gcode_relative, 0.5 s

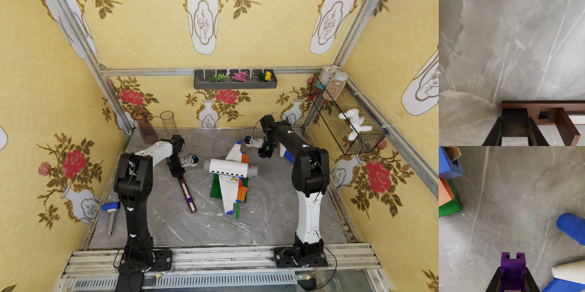R 455 -226 96, 17 3 -99, 89 -44 14, 22. L 385 220 27, 0 -3 -100, -91 -42 1, 25. Camera -109 17 849, 64 -1 -77, -2 -100 0

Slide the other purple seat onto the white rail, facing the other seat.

T1 G91 G1 X-1.8 Y35.1 Z15.5 A2.0 B-1.6 C0.1 S8.2
T2 G91 G1 X0.0 Y0.0 Z0.0 A0.0 B0.0 C0.0 S11.6
